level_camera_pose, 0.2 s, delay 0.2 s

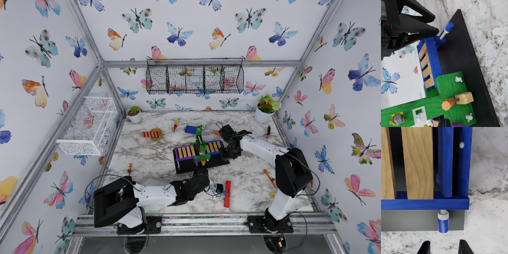R 205 815 441, -3 99 17, 98 0 20, 26. L 77 770 339, 46 48 75, -16 87 -46, 0. Camera 881, 0 78 63, 100 0 0
R551704360497599517598500520026 L519693335546548575484587454000

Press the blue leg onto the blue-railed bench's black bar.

R551709361496599516598500519025
